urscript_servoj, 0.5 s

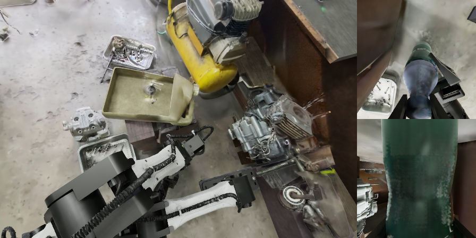R joints 89 171 76 -49 51 -33, 132 -94 130, 76 -52 -38, 54 84 -6, 68. L joints -70 131 76 -33 -1 1, 139 -95 236, 3 -2 -100, -94 -34 -2, 29. Camera 88 -22 928, 30 -20 -93, -25 -96 13
servoj([1.5540, 2.9776, 1.3341, -0.8610, 0.8823, -0.5842]) # right
rq_move(70) # right
servoj([-1.2153, 2.2793, 1.3241, -0.5835, -0.0193, 0.0096]) # left
rq_move(176) # left

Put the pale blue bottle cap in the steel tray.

servoj([1.5535, 2.9799, 1.3496, -0.8503, 0.9123, -0.5658]) # right
rq_move(181) # right
servoj([-1.2090, 2.1402, 1.3703, -0.8151, -0.0032, 0.0018]) # left
rq_move(255) # left
